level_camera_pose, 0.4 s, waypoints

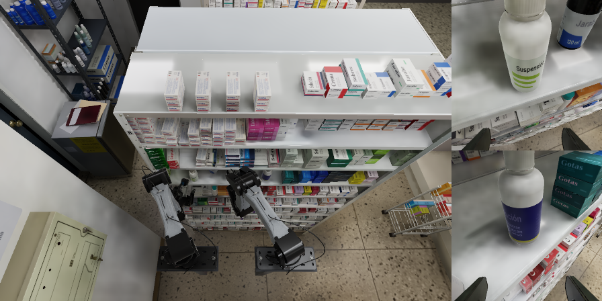R 176 1186 473, 62 37 69, 74 2 -68, 70. L -192 1188 456, 28 54 79, 95 0 -33, 64. Camera 1226, 1 86 51, 100 -1 0
R544797368562537569574502432070 L452797364528554579595500467064

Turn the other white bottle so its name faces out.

R560798385562538569575499434066 L452797364527554579595500468064
